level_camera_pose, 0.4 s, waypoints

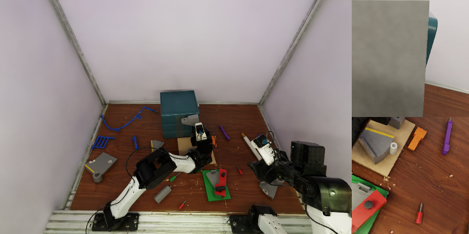R 305 577 275, -24 72 65, 86 -16 49, 60. L 122 715 527, -10 -3 99, 97 -22 9, 48. Camera 874, 0 77 64, 100 0 0
R576644319476572565586484549060 L530679382490497599597478509048

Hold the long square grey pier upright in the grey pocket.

R576644319477572565586484549059 L530680383491498600597479509048
